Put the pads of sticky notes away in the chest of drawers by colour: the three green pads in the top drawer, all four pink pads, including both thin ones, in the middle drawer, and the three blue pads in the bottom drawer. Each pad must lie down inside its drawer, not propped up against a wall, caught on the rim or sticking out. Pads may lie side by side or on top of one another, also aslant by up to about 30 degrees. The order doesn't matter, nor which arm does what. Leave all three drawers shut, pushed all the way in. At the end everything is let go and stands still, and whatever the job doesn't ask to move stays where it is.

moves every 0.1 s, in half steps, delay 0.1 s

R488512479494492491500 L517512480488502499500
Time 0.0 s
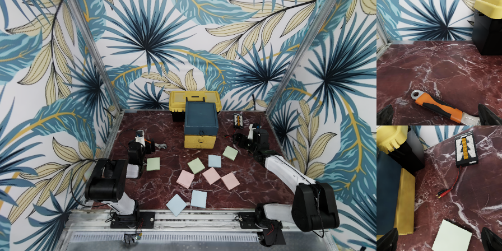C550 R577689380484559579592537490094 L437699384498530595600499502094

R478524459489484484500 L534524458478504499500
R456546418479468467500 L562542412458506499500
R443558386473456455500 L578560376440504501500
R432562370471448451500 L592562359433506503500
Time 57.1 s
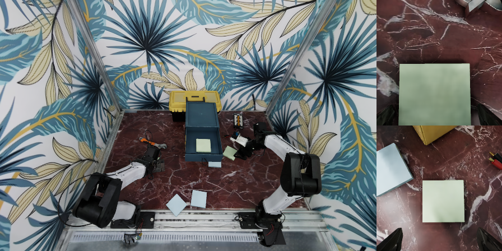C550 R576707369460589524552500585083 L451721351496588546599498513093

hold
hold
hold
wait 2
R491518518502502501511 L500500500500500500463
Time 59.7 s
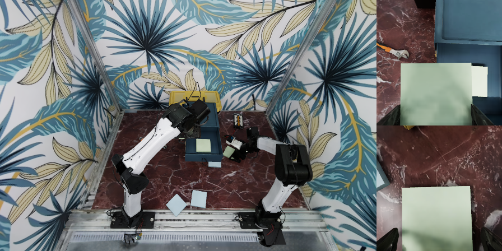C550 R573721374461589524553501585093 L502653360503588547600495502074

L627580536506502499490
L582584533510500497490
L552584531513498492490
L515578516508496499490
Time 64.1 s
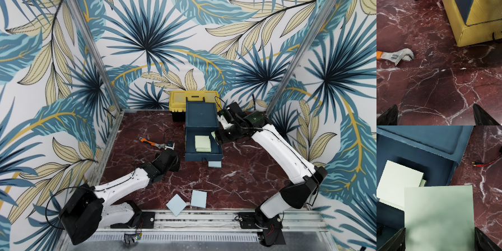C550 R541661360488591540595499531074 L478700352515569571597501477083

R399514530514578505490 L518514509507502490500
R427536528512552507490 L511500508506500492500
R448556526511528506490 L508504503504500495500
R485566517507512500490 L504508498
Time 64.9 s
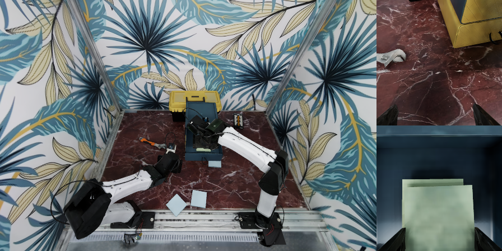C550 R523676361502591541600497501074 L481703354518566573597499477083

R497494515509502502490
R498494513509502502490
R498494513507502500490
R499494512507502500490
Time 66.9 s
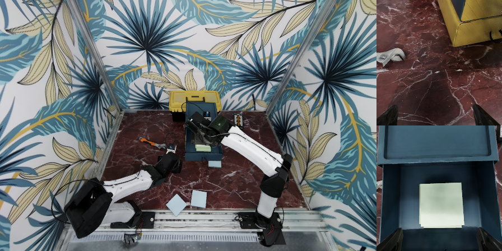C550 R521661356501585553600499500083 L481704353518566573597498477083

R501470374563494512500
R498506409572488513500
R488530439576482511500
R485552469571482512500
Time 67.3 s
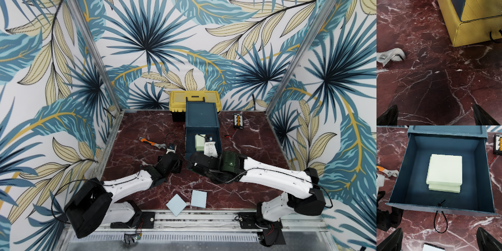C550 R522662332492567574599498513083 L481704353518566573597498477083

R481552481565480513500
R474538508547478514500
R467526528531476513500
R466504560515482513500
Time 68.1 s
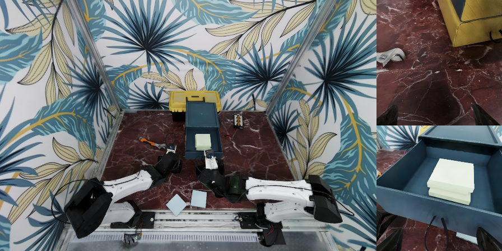C550 R523676342479541589597495525083 L481704353518566573597498477083

R485498635499520504500
R485492638500522507500
R488492641501524506500
R489494626501518506500
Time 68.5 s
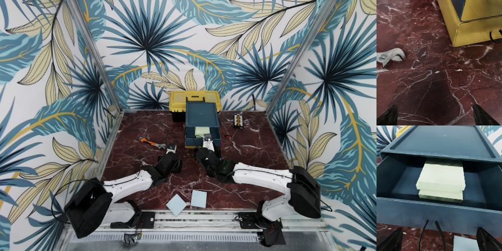C550 R524677363494542591599495510083 L481704353518566573597498477083

R488498611501514506500
R489500579501506506500
R489500559
R488500536
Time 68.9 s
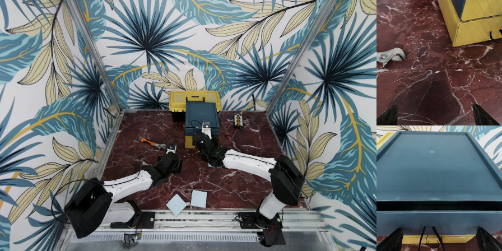C550 R524677378503541591600496499083 L481704353518566573597499477083

R488500523
R487502518
R487504515
R487504515
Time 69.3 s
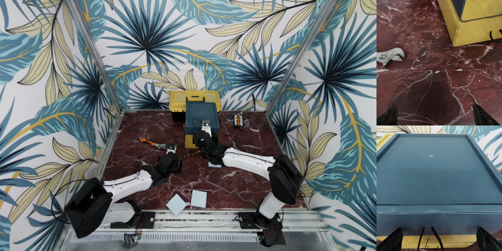C550 R524676380503541591600496499083 L481704353518566573597499477083

R487504515
R489504512
R493502510
R495500506
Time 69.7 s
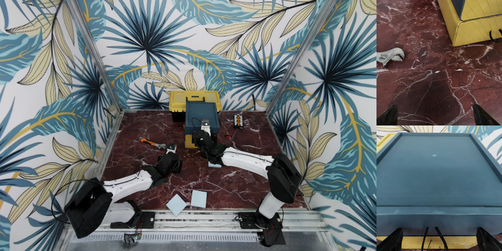C550 R523677381501542591600496500083 L481704353518566573597499477083

R496498505
R498498503
hold
hold
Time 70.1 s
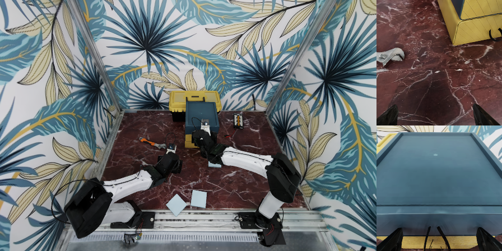C550 R523677382500542591600497501083 L481704353518566573597499477083

hold
R503500475502504501500
R506500448502508501500
R515516399492510504500
R529534355482512504500
R548566347459508502500
R566594363440506501500
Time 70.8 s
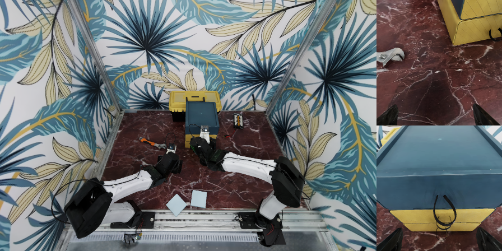C550 R520679370498545589600502501083 L481704353518566573597499477083

R588626391421506496500
R598648403408502494500
R604642420410504491500
R600628425417502491500
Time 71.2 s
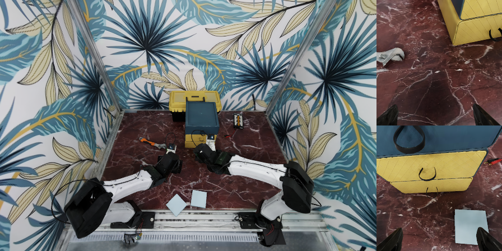C550 R531695358498575566600505497083 L481704353518566573597499477083

R585594438441504489500
R577570452459506485500
R555546459475504484500
R540534462482500484500
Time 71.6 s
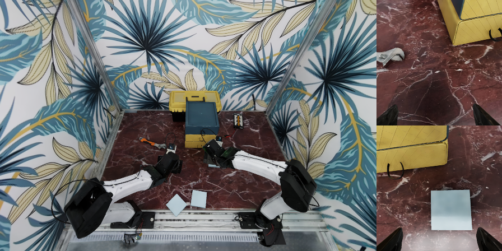C550 R539704356499586551600506492083 L481704353518566573597499477083

R532530459485498484500
R533530462485498484500
R533528462487498483500
R533528462487498483500
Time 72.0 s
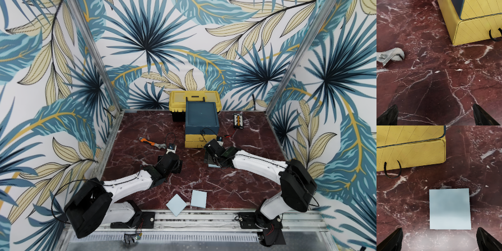C550 R540704355499587549600506492083 L481704353518566573597499477083

R529522467489498484500
R523510479493500490500
R513500489498500493500
R506498495
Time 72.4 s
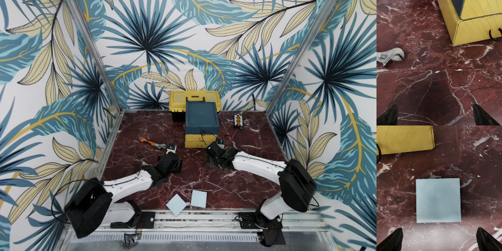C550 R543708352504590544600499492083 L481704353518566573597499477083

R503496500
R500494503
R499494502
R499494502
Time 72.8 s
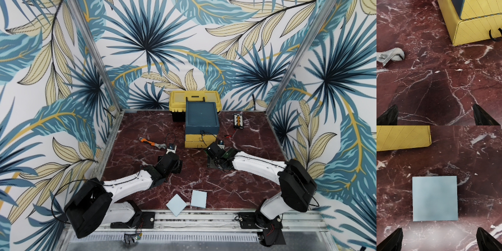C550 R544708351506590544600498492083 L481704353518566573597499477083

R499494502
R499496502
hold
hold
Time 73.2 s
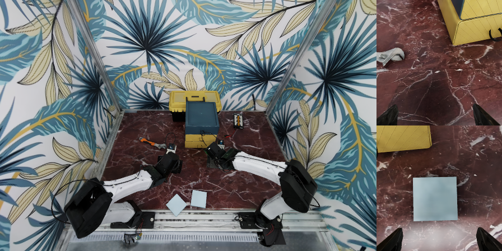C550 R544708351506589544600498492083 L481704353518566573597499477083

hold
R492516521500498503511
R485534541502494504511
R482560554504494505507
R480582557504494505500
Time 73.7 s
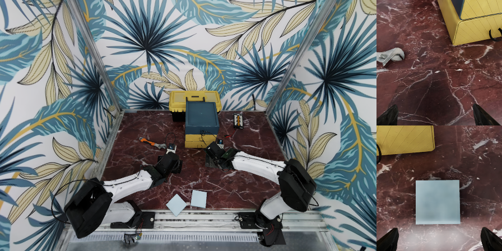C550 R543709353505589546600498493093 L481704353518566573597499477083

R487576535499498504500
R491558516496500505500
R490530510498500506500
R492518507
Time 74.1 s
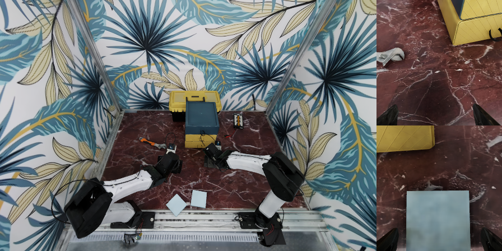C550 R543719357506589546600496494093 L481704353518566573597499477083

R492516507
R495518504
R498518503
R498518503
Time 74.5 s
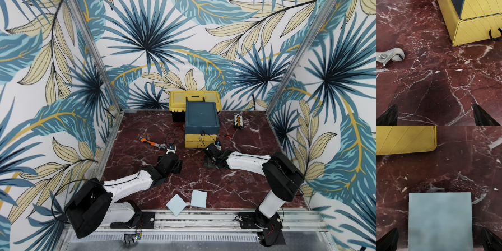C550 R543719358505588546600498494093 L481704353518566573597499477083

R498516503
R497510500
R496504499
hold
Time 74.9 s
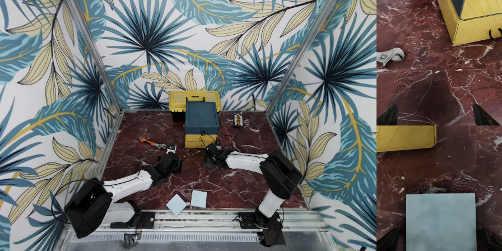C550 R543721358504589545600498494093 L481704353518566573597499477083

hold
hold
hold
R500500500500500500463
R500500500500500500463 L500498500
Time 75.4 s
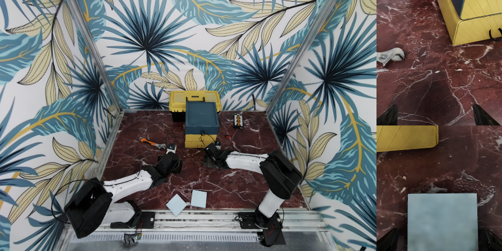C550 R542721358504589545600499494085 L481704353518566573597499477083

R500500500500500500479
R502500501500500500483
R504474495498496496483
R506450492496494495483
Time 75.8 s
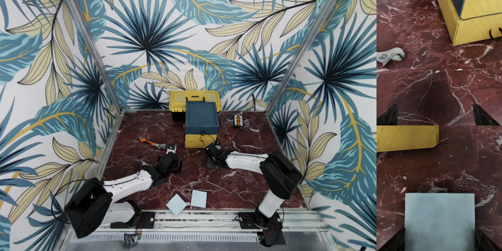C550 R542721358504589545600499494074 L481704353518566573597499477083

R505428484494466495490 L516494509508492496500
R500408480494440498490 L531492518518484493500
R506412475500408503490 L562488533534470488500
R511428471505386504490 L585472553550454480500
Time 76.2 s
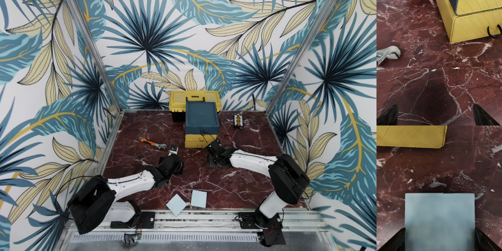C550 R544713356498591542599497510074 L484706352516565574597501478083

R526456462506380502490 L613468559558454478500
R530470460506378502490 L628464559561456475500
R528472466508382503490 L623472548554464480500
R526468472508384506490 L610480539546470484500
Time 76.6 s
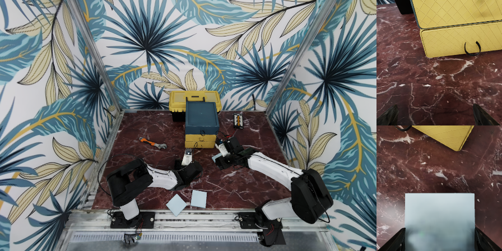C550 R552707354478590536583498556074 L504710357508550587599503490083

R524466478508388506490 L585488530533480489500
R523462485510392507490 L567498520520488493500
R522458501510396510490 L535494513512492494500
R525464503508402509490 L514492511508494496500
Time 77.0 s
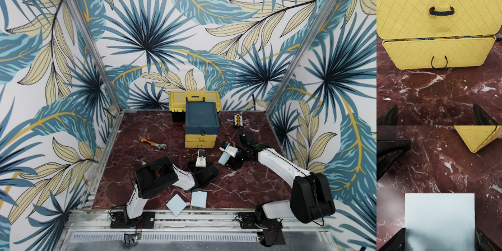C550 R560704354463590524549497587074 L520711360504537593600501495083

R524472508501430506490 L501490508505494496500
R523476509496458505490 L498492509505494496500
R508480499495476504490 L500494507505494496500
R497484490495486506490 L500494507505494496500
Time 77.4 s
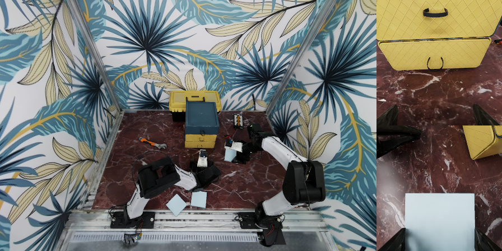C550 R566702360458590514521494598074 L521711360504536593600501496083

R490486483494490508490 L500496507502496497500
R488486486494494508490 L499498504
R488484489496498509490
R489484492497498508490
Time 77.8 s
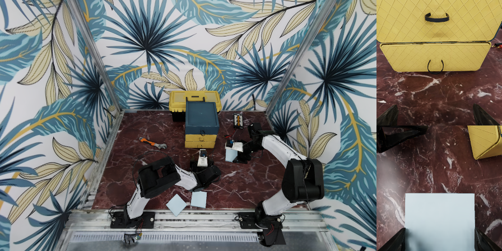C550 R567702359458590512517495598074 L521710361503535594600499498083

R489486494497498508490
R492488497
R497492498
hold
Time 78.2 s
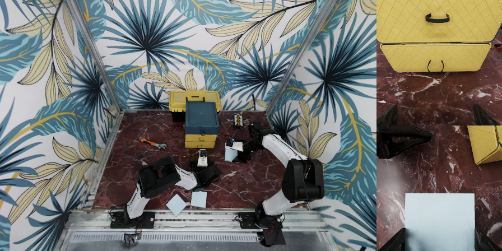C550 R566700359455589510516497599074 L521710361502535594600499498083

hold
hold
hold
hold
L504508525500502500465
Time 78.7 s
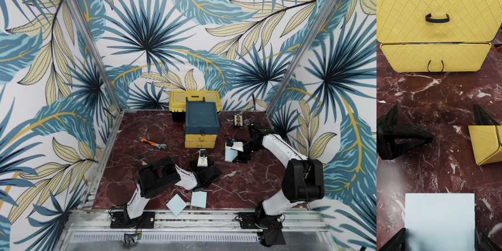C550 R565700358454589509516498599074 L521710361502535594600499498083

L506516552500506503465
L511522583500510503482
L514524602499514502500
L510510594500508500500
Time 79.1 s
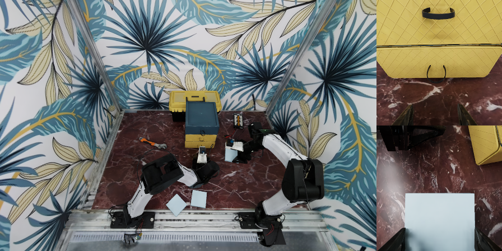C550 R565700358454589509516498599074 L520714369501535594600500499049

L508500578502502497500
L509494542
L510496517
L508500503500506500500
